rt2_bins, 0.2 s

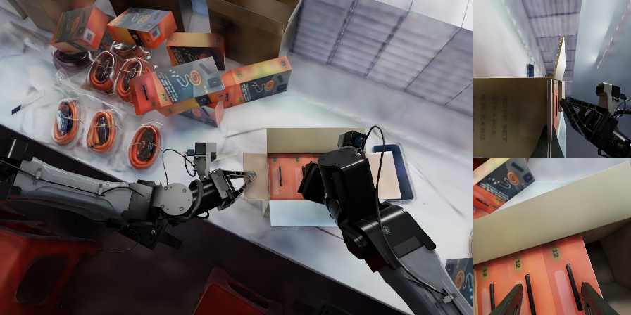R 259 -78 194, 57 29 -77, 20 -96 -21, 61. L 193 55 179, 79 -60 -12, 6 -12 99, 2. Camera 2 -2 805, 32 15 -93, 43 -90 0

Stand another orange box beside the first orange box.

0 128 128 124 129 127 128 89 128 128 128 128 128 128 255
